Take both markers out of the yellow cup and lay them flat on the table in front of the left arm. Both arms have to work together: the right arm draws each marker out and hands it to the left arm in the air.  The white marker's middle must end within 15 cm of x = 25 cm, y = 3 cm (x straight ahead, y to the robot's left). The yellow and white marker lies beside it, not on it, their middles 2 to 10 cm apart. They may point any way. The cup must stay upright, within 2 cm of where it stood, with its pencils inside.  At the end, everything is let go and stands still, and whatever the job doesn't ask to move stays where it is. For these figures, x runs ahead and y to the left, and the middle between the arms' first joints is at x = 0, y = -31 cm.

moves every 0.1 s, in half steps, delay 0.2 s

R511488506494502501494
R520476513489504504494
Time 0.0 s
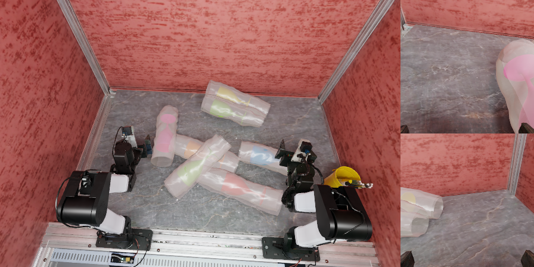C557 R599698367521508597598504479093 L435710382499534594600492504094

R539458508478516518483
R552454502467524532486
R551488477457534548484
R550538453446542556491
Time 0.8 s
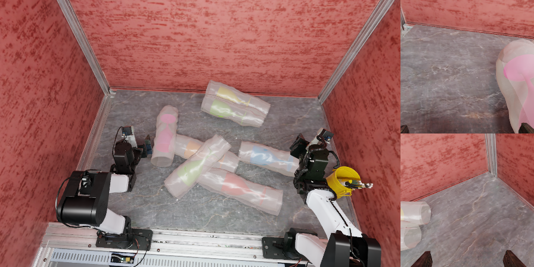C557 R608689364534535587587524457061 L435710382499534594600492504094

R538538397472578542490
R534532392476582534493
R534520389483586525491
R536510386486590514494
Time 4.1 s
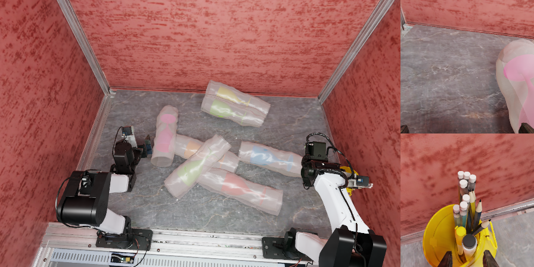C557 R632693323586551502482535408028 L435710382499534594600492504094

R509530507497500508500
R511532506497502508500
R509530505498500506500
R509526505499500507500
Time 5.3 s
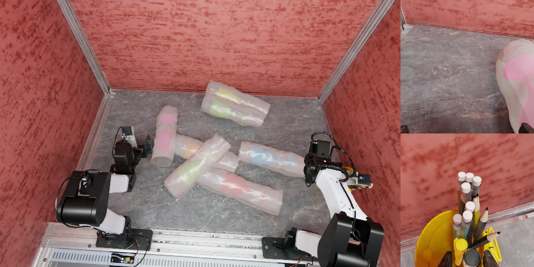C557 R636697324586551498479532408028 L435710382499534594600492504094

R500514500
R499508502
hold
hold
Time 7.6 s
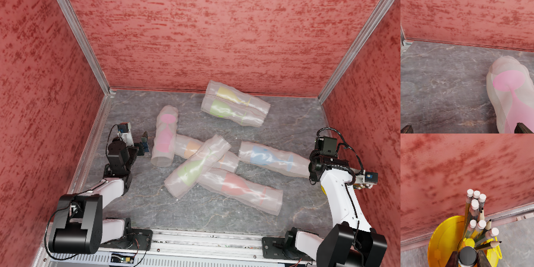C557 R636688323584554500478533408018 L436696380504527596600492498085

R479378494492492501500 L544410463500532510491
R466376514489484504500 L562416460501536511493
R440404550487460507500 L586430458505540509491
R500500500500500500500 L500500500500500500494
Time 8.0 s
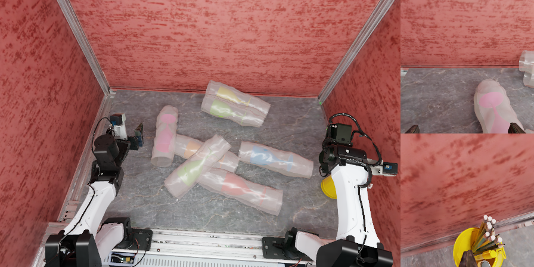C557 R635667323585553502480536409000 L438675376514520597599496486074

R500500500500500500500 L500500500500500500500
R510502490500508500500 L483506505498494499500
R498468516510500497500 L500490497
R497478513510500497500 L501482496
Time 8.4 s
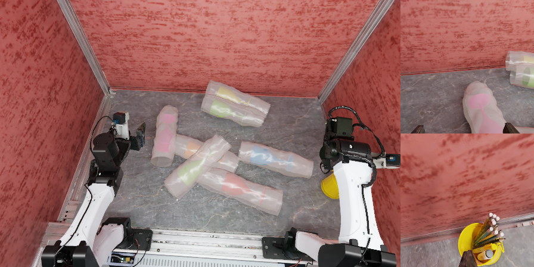C557 R632662324584554506485532406000 L443672374521521596598497479068

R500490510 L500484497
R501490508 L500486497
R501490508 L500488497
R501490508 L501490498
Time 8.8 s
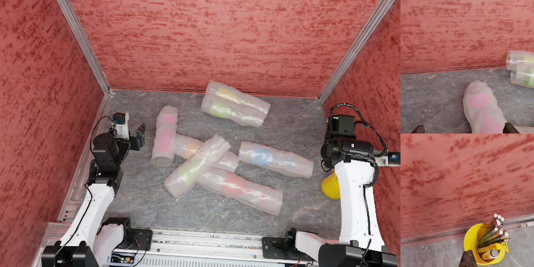C557 R632660325584554507486534407000 L443672374520520596598498480068

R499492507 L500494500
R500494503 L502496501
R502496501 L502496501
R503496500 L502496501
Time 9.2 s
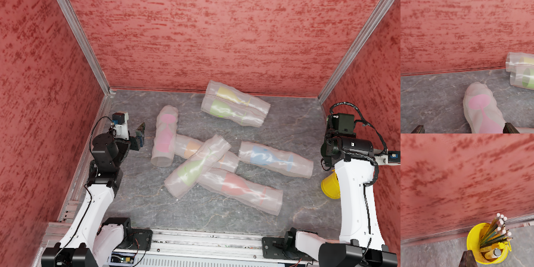C557 R632659326584554508486536408000 L443671373520519596598498480068

R503496500 L502496501
hold
L502496501
hold
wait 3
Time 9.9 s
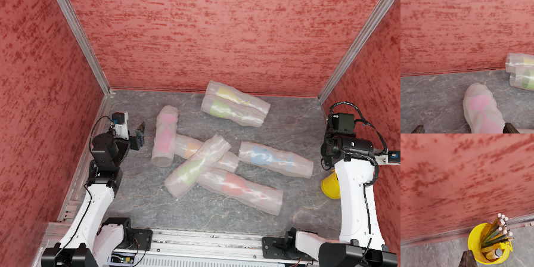C557 R632659326584553508486537408000 L443670374520519596598497480068

hold
R496518499
R490536500499504502500
R481572495499506502514
R472602493499510502506
R469620491499512502508
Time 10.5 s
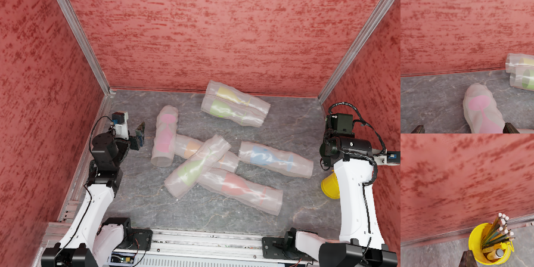C557 R631660327585553508485537408001 L443670374520519596598497480068

R472618491503514502500
R478610493506514502517
R481606492507514501513
R485580493506512499511
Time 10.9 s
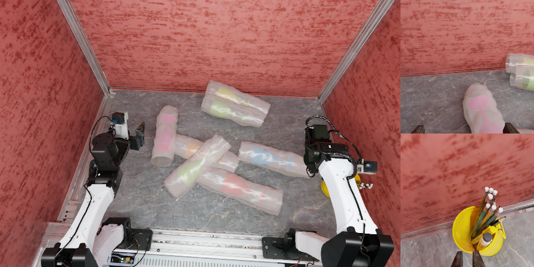C557 R626678326584554503481535408013 L443670374520519596598497480068

R488560493506510499500
R495532493506508499500
R499518489
R499512489
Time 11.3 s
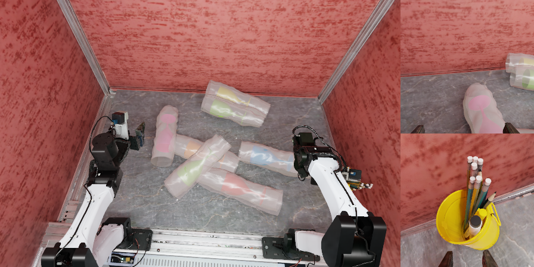C557 R624690326584554501476537410027 L443671374520519596598497480068

R498512486494500498500
R498514486493500499500
R498514483491500498500
R498510486493500499500
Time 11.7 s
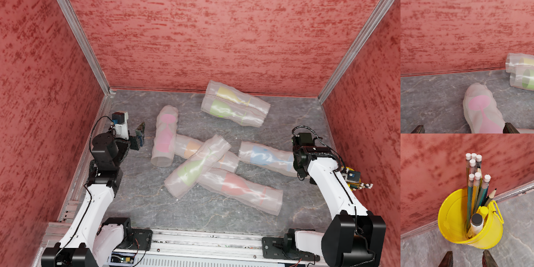C557 R624690327584554501475540412027 L443671374520519596598497480068

R499506492
R499502494
R499502494
R499502494
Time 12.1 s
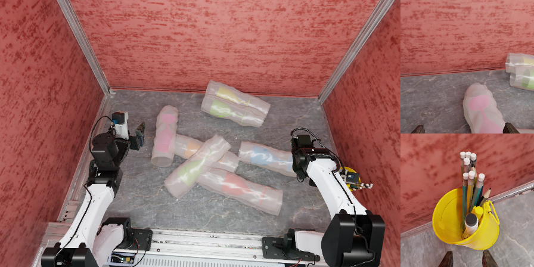C557 R624691326584554500475539411027 L443671374520519596598497480068

hold
hold
hold
hold
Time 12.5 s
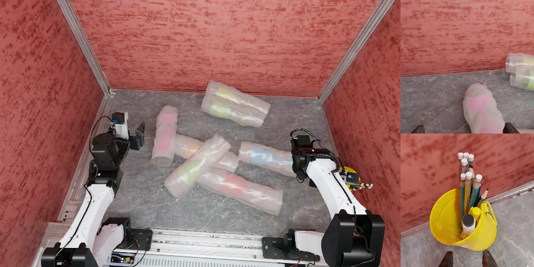C557 R624692325584554499475538411027 L443671374520519596598497480068

R513504500
R526510500497502500500
R540516501
R545514505500502500500
R537512508
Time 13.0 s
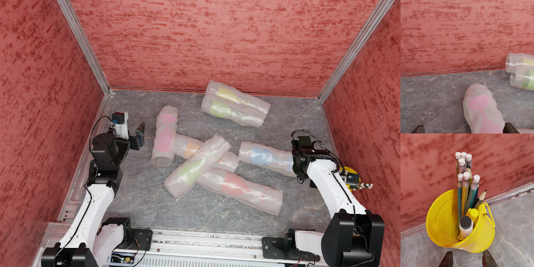C557 R625693324584554497474536410027 L443671374520519596598497480068

R530508513503500500500
R524508514503500500500
R523508513502502501500
R517508511
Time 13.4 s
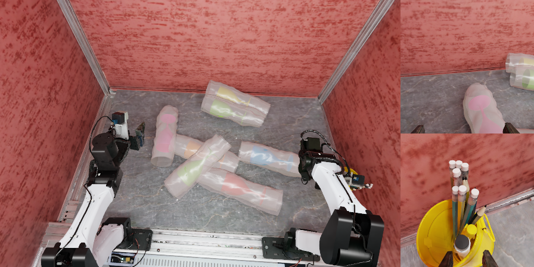C557 R631696323585553494472534410027 L443671374520519596598497480068

R515510510499502502500
R515510510
R517512508499504502500
R515510507
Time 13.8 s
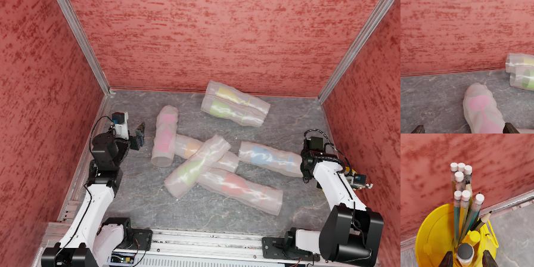C557 R633697324585553492471533410027 L443671374520519596598497480068

R515510507
R511504509
R509502507
R505502507
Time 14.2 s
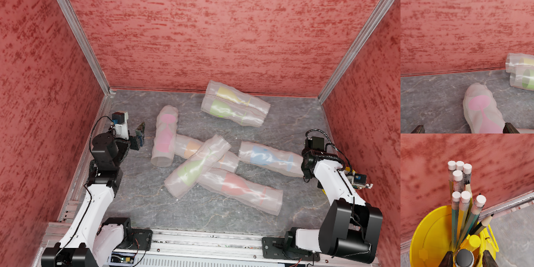C557 R635698324584553490470532410027 L443671374520519596598497480067

R506504505
R506504505
R506504505
R503502505
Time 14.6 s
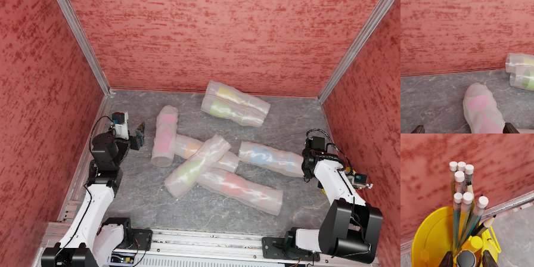C557 R635698324584553491470532410027 L443671374520519596598497480067

R502502504
hold
hold
hold
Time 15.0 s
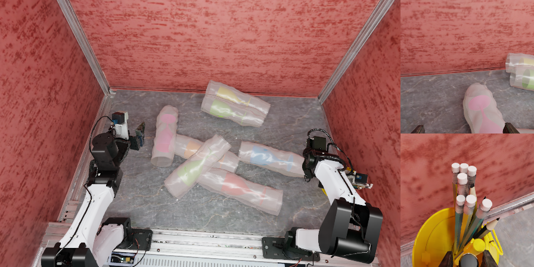C557 R636698325585553491470533410027 L443671374520519596598497480067

R497502500
hold
hold
R499500502500502500473
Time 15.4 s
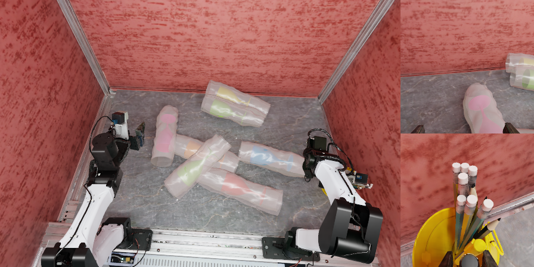C557 R636699325584553491470533410027 L443671374520519596598497480067

R499500502500502500473
R500500500500502500484
R500500500500502500484
R500500500500502500484
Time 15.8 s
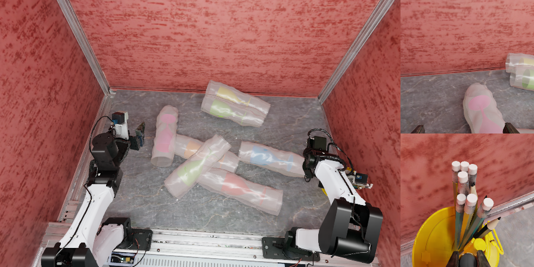C557 R636699325584553491470533411017 L443671374520519596598497480067

hold
hold
hold
hold
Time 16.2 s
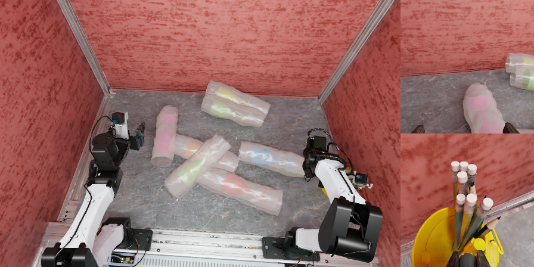C557 R636699325584553490469533411017 L443671374520519596598497480067

hold
R498486499497498500490 L504500498
R497472498 L510500497502502501500
R497448495494498501490 L522498494503506502500
R495426493 L536498490506508502500
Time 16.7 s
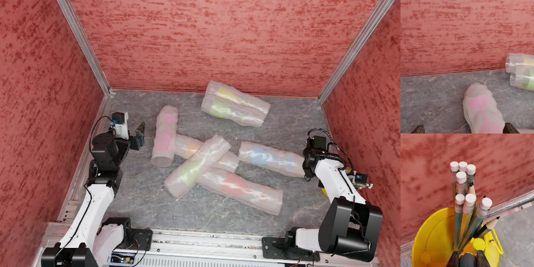C557 R636698325584553490468532411017 L443671374521519596598497479067

R494402488 L551496484508512503500
R492386481 L560494481510514503500
R491376475 L569498478512516504494
R489372471 L571502477512516504494
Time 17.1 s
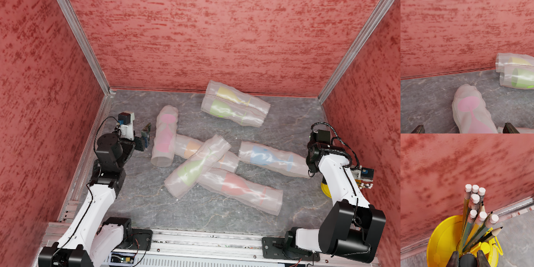C557 R635689325584554488468530410017 L450669372528517595596498472067

R481372482494492501490 L573504476513516506495
R471370495493488502490 L573500476515516507500
R447398529491466508490 L574498477515516507500
R427434554486448514490 L574498480515516507500
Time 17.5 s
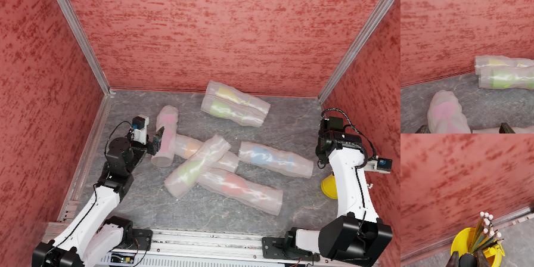C557 R634668325584554491469533411017 L464669368539513591592500460061

R411476568482432519490 L573502481515516507495
R408492572484426518490 L573504481515516507495
R405498575487422513490 L573502478516516505495
R401492577496418512490 L576502478516516505500
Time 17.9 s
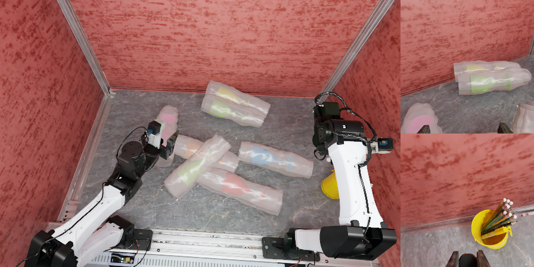C557 R623658334580559510491528404017 L478667364551509586586505449057

R399486573502418507490 L574498480516516505500
R397486569506416505490 L574496480516516505500
R392486566507416501490 L574490480518516504495
R387484566510416497490 L577480479520518500495
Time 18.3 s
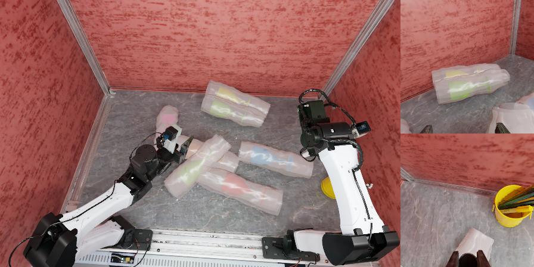C557 R609659344567565535528522406017 L492669360561506579579510439054

R383476561515414494490 L579470481521518499495
R381470557519414492490 L579468481521518499500
R380462549525416491490 L578470482521518499500
R377454543529416489490 L576474481521518499500
